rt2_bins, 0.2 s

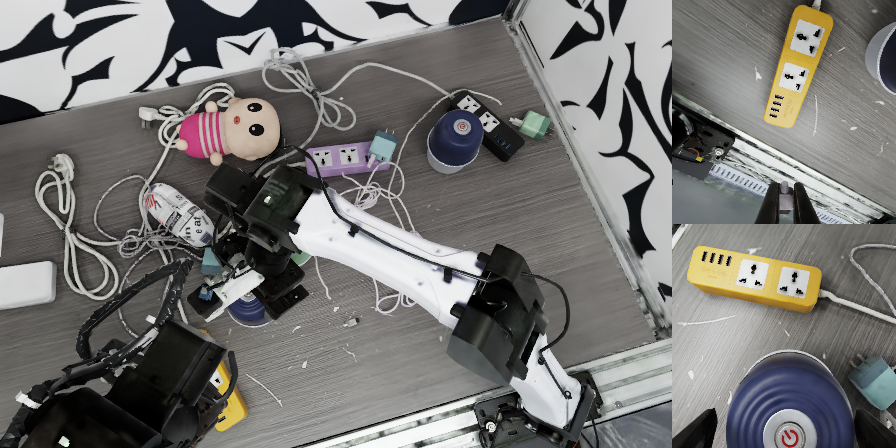R 283 86 108, -27 44 -86, 87 49 -2, 90. L 139 174 179, 0 1 -100, 57 -82 -1, 10. Camera 147 -4 772, 30 -9 -95, -26 -96 1

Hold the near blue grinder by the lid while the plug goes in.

0 127 128 123 128 128 128 0 128 128 128 128 128 128 255
